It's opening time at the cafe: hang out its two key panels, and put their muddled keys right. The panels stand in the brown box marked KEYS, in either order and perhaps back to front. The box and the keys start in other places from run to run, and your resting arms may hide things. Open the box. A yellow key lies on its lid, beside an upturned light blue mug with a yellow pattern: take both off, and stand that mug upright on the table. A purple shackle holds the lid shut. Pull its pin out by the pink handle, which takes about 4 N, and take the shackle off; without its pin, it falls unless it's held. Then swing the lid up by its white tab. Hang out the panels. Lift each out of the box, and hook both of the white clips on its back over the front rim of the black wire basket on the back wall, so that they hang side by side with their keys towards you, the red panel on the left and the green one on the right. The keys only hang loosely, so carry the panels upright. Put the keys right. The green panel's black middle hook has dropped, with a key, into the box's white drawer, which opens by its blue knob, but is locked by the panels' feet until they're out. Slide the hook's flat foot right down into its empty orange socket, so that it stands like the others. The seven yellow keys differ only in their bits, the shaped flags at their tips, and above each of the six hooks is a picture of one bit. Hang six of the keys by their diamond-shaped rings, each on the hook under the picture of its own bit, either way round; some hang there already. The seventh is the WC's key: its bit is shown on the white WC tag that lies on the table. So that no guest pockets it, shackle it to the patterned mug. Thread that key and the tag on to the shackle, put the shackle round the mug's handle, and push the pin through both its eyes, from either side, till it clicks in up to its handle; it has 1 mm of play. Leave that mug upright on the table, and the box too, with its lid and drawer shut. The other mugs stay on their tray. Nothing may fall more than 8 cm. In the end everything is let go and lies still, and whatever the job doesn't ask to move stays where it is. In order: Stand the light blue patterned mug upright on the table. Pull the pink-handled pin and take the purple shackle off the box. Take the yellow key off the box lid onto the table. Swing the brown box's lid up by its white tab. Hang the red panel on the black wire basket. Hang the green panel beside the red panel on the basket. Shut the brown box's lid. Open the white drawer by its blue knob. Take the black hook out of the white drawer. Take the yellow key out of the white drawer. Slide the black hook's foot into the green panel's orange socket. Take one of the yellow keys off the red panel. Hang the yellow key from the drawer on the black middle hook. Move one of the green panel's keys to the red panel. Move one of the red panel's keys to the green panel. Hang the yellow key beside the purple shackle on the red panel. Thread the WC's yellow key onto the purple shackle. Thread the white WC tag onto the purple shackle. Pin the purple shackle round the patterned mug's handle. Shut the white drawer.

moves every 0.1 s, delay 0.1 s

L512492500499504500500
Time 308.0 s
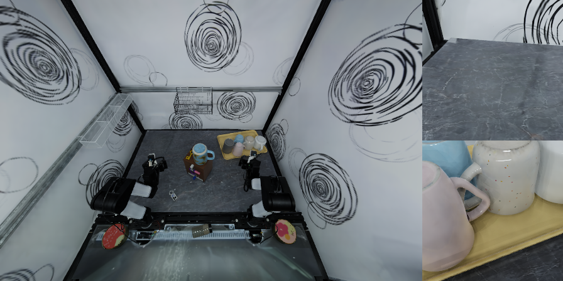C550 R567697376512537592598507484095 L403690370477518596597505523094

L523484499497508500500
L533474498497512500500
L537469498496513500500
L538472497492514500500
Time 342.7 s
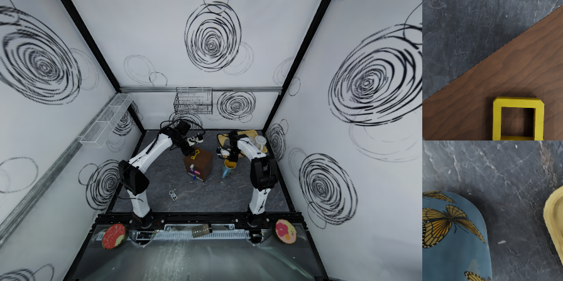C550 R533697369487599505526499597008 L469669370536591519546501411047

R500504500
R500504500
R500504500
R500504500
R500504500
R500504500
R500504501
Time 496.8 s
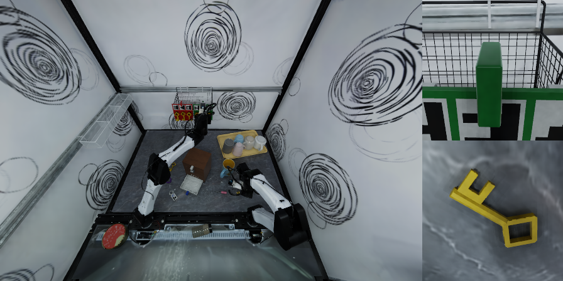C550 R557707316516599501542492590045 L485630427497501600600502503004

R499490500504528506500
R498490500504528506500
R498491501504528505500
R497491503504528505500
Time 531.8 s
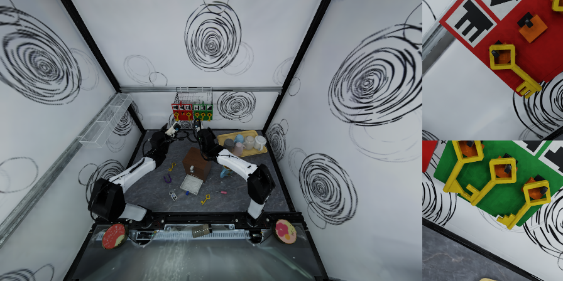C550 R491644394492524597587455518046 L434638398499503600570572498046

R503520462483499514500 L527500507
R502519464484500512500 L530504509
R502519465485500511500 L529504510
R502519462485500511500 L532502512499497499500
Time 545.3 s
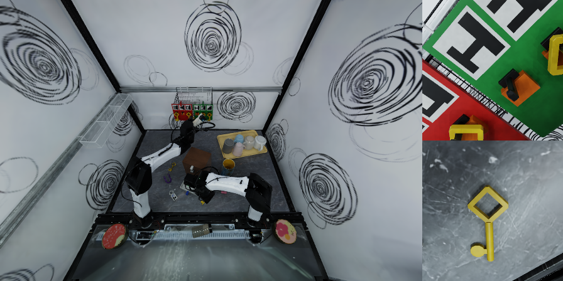C550 R490702308500600500577500436046 L465636416499504600567574498026

L474489499502502496490
L480490499502503496490
L477489498502502496490
L475486498503501495490
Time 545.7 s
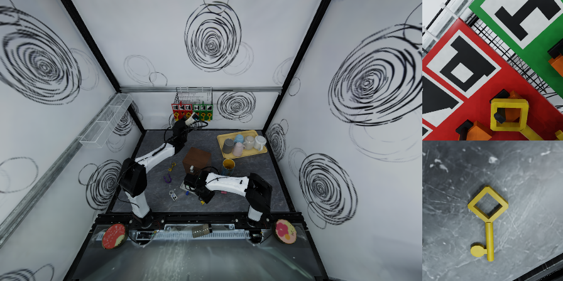C550 R490702308500600500577500436046 L456635417499503600568573498026

L481484498503501495490
L488485501503501496490
L493488504503501496490
L494489506503501497490
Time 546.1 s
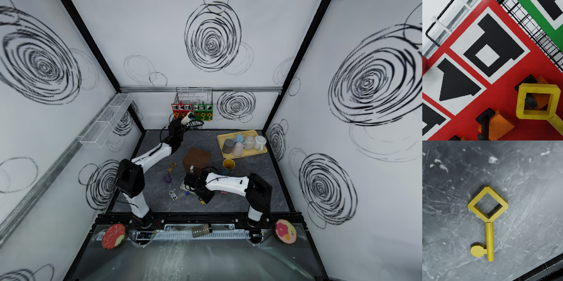C550 R490702308500600500577500436046 L452634417499502600569572499026

L494489508503501497490
L495489511502501497490
L495490513502500497490
L497491512502500497490
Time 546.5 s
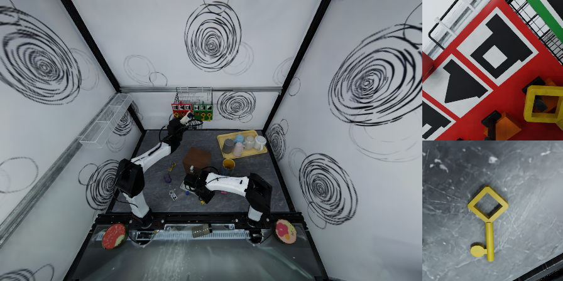C550 R490702308500600500577500436046 L451632419499501600570571500026

L497496509
L498498507
L497497506
L497496506
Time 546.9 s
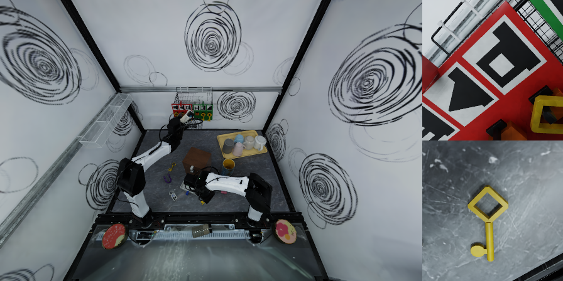C550 R490702308500600500577500436046 L451632419499501600570571500026

L497496506
L498497505
L499499503
hold
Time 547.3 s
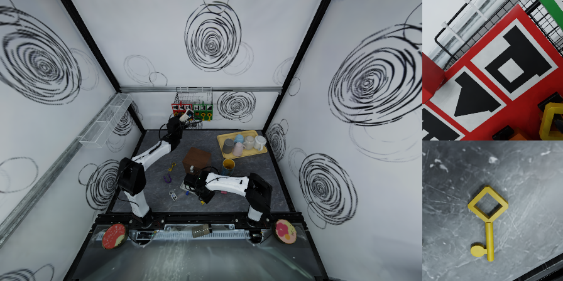C550 R490702308500600500577500436046 L450631421499499600571570501026

hold
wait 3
L499504501
L499506502498500501490
L499508503
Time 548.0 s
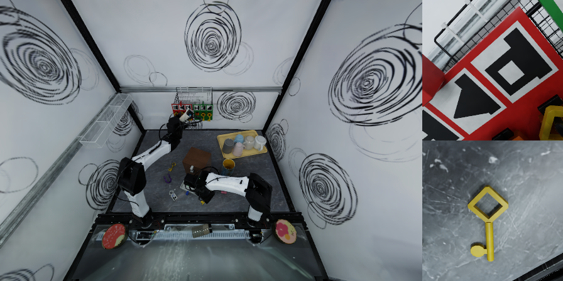C550 R490702308500600500577500436046 L450631421499500600572570501026

L499509504
L500509504498500501490
L500509504
L500505502
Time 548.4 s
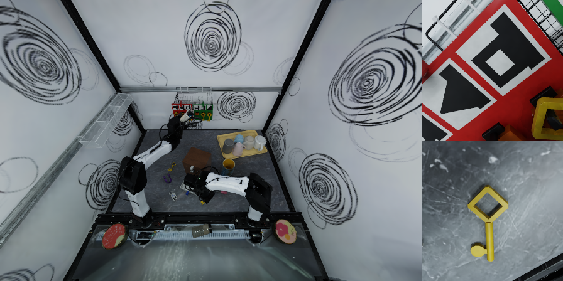C550 R490702308500600500577500436046 L450634422499502600571570499026

L499502501
hold
hold
L499497503
L499495506501499500490
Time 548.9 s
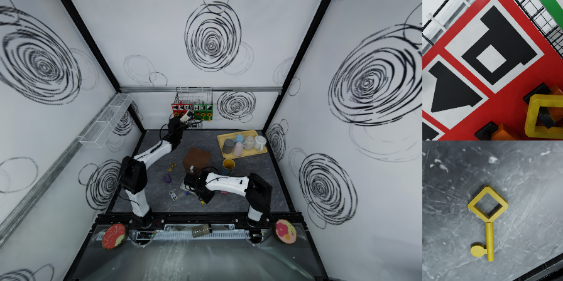C550 R490702308500600500577500436046 L450635423500502600571571499026

L499497508
L499502508
L499506508
L499505505
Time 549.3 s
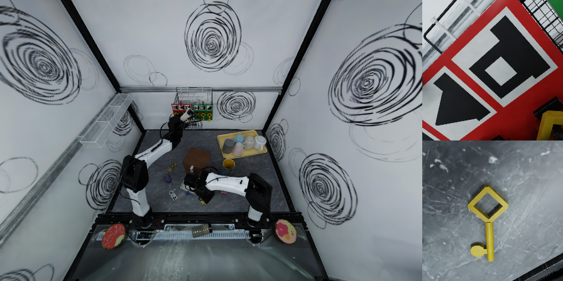C550 R490702308500600500577500436046 L450634425499501600571570500026

L500502503
hold
L501498500
hold
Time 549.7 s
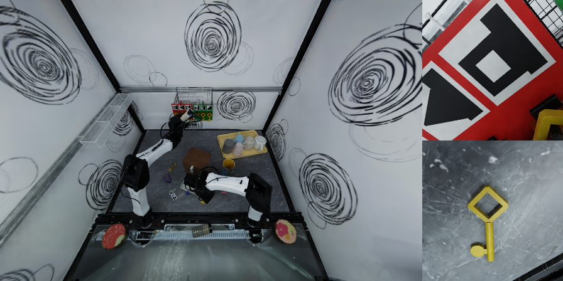C550 R490702308500600500577500436046 L450635426499502600571570500025

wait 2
L503502499
L506504498
L506503498499500500522
L505503498499500500522
L503502499500500500515
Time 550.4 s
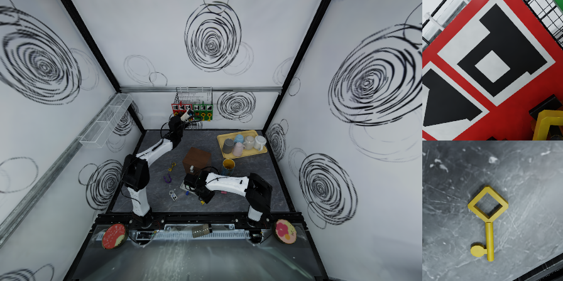C550 R490702308500600500577500436046 L450635426499502600571570500046

L503503499
L504503498
L504503498
L502501490499500500500
